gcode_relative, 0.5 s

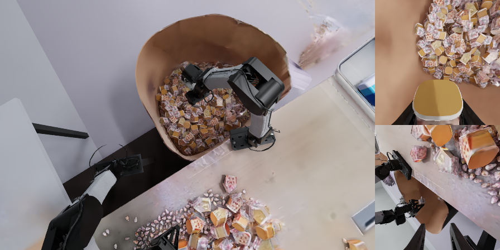R 243 -91 179, -40 57 -71, 34 -63 -70, 33. L -257 98 -46, 2 -20 -98, -41 89 -19, 54. Camera -6 12 816, -15 3 -99, 21 98 0

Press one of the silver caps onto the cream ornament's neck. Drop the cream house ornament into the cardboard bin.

T1 G91 G1 X0.0 Y0.0 Z0.0 A0.0 B0.0 C0.0 S33.7
T2 G91 G1 X8.4 Y5.9 Z-141.7 A5.9 B-4.7 C-1.5 S12.8
